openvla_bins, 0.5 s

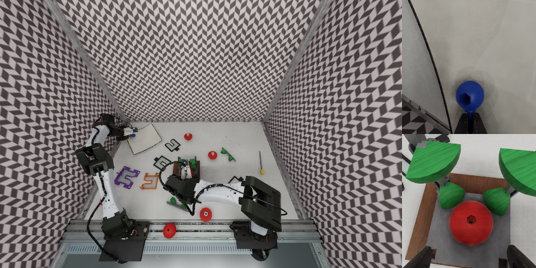R -74 231 719, -9 -8 99, 99 -11 8, 74. L -533 12 979, 13 20 97, 25 94 -23, 5. Camera 799, -1 -63 -77

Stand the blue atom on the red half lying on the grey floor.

128 128 128 128 128 128 204 128 129 128 128 128 128 0
